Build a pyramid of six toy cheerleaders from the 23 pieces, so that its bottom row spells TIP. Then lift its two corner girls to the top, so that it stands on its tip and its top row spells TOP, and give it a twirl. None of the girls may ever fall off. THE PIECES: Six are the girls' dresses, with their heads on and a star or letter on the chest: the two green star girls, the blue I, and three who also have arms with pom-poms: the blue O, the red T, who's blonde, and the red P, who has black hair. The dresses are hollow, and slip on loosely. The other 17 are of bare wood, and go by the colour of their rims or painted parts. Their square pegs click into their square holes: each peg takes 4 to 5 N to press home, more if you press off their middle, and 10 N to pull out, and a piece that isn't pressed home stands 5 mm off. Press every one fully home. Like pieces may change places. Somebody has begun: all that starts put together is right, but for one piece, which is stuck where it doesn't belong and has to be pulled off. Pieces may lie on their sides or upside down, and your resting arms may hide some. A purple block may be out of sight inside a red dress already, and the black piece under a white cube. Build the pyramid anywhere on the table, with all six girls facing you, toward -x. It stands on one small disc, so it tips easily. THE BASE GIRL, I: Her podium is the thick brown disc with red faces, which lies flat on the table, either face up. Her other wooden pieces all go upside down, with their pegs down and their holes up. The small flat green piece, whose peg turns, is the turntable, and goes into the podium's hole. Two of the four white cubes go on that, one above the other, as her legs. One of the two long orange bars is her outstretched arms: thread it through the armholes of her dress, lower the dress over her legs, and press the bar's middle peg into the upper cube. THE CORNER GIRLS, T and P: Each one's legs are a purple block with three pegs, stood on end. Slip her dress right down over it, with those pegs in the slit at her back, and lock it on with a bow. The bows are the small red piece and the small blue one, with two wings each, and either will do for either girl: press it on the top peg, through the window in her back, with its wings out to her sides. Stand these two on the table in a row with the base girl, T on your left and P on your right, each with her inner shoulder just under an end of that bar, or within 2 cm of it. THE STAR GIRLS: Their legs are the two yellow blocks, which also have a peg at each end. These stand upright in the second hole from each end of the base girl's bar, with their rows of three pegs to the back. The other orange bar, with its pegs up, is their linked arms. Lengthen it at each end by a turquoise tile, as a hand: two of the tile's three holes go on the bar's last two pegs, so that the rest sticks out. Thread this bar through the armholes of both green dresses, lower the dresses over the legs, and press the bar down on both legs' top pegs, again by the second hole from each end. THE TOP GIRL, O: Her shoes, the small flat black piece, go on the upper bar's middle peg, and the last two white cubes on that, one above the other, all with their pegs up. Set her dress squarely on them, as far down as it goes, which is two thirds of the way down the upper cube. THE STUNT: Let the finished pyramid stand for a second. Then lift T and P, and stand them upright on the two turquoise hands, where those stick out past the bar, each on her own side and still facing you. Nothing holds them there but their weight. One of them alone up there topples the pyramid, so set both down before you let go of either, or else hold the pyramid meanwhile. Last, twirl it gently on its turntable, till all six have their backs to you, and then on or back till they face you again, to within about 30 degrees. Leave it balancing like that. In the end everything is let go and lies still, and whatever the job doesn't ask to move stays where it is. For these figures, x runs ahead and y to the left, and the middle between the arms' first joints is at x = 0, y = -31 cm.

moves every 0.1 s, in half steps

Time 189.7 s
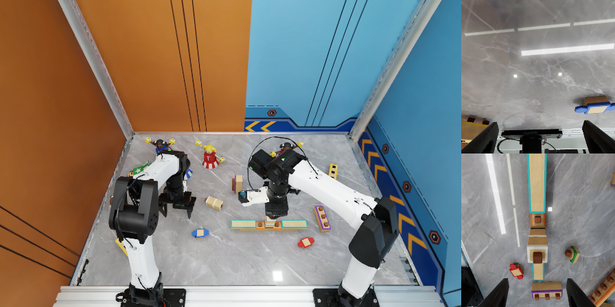C550 R535683343500600501502499600062 L451708347497593464600501493087

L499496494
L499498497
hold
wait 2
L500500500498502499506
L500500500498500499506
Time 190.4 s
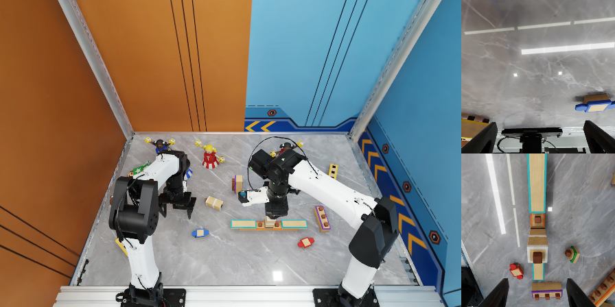C550 R535683343500600501502499600062 L451707346496593463600501493091

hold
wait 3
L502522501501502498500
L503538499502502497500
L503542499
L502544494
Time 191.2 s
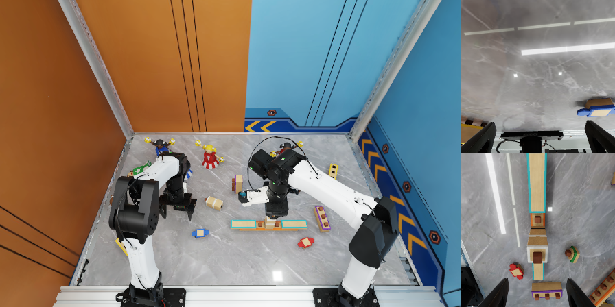C550 R535683343500600501502499600062 L451709346496593463600501493092

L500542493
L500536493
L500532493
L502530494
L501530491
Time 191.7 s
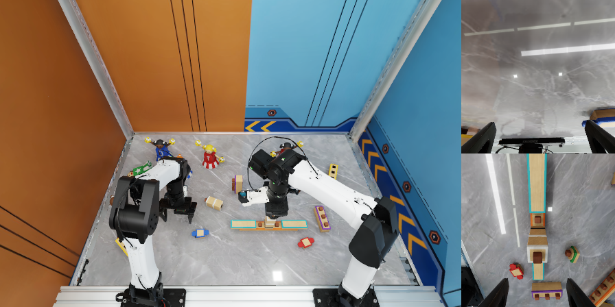C550 R535683343500600501502499600062 L451714345497593464600501493092

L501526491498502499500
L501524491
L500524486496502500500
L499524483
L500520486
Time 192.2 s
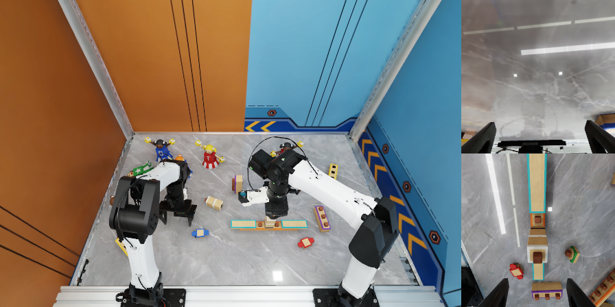C550 R535683343500600501502499600062 L450716343496593463600501492092

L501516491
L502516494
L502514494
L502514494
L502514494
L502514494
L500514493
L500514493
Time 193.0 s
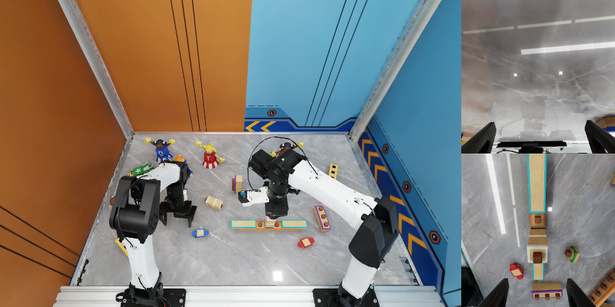C550 R535683343500600501502499600062 L450717342496593462600501492092

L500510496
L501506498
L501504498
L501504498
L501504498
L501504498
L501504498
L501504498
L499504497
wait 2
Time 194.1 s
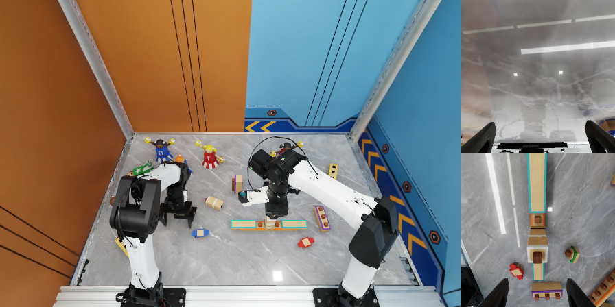C550 R535683343500600501502499600062 L450718342496592462600501492093

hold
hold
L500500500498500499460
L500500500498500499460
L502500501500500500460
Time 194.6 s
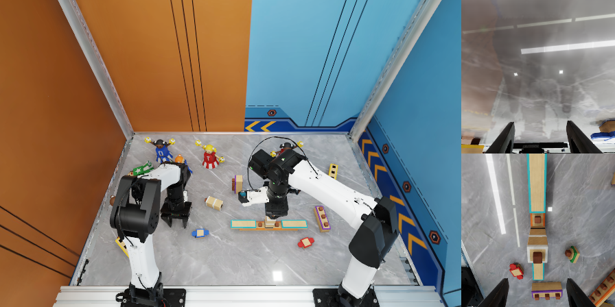C550 R535683343500600501502499600062 L450718342496592462600501492054

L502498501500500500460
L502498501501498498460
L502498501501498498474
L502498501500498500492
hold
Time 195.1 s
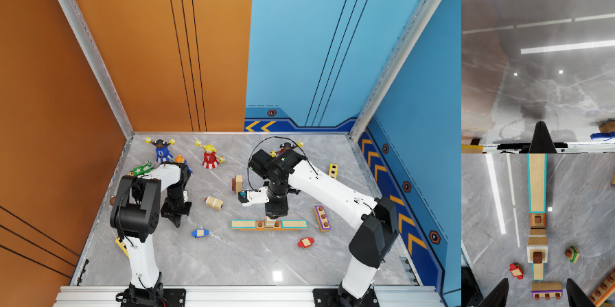C550 R535683343500600501502499600062 L450718342496592461600500492000

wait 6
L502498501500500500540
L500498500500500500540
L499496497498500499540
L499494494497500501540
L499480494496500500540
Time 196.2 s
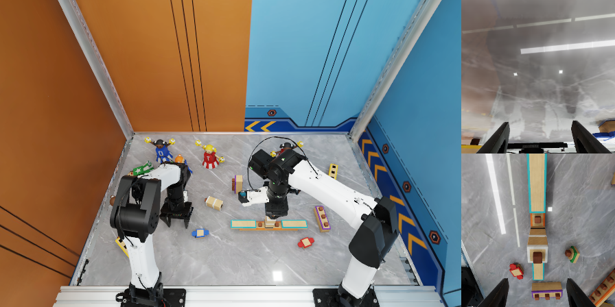C550 R535683343500600501502499600062 L450718341496592461600500492073

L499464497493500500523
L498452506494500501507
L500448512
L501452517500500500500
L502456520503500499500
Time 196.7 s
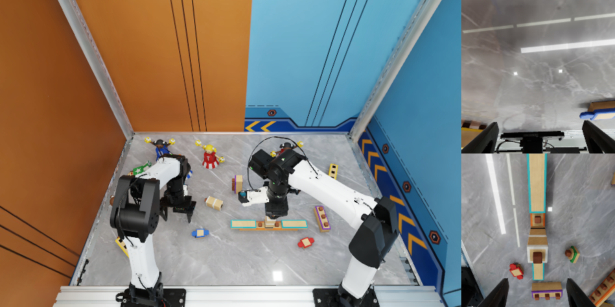C550 R535683343500600501502499600062 L451712344497592461600500492087

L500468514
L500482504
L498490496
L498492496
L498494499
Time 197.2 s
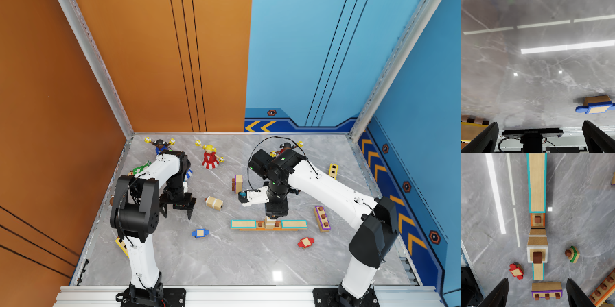C550 R535683343500600501502499600062 L451709346497592462600500492087

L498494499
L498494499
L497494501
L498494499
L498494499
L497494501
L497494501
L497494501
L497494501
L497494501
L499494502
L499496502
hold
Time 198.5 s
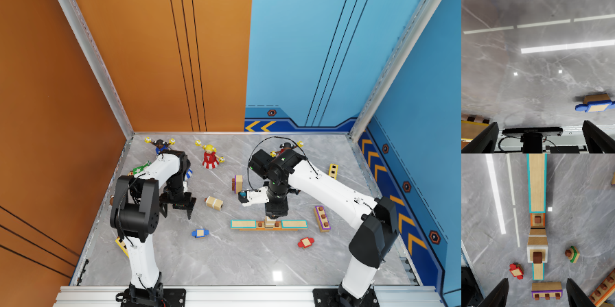C550 R535683343500600501502499600062 L451708346497592462600500492087

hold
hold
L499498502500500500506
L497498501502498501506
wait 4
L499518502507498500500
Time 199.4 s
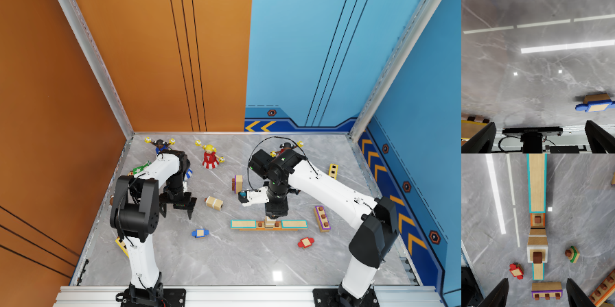C550 R535683343500600501502499600062 L451708346497592462600500492092

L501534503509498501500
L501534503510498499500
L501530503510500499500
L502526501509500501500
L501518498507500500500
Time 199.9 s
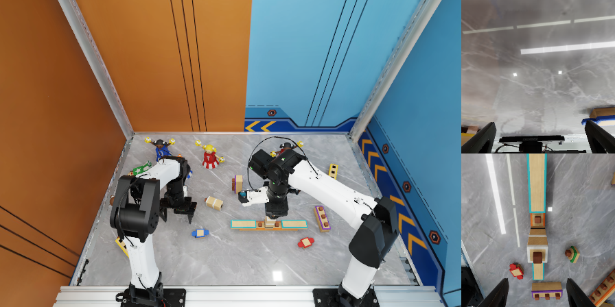C550 R535683343500600501502499600062 L451714344497592462600500493092

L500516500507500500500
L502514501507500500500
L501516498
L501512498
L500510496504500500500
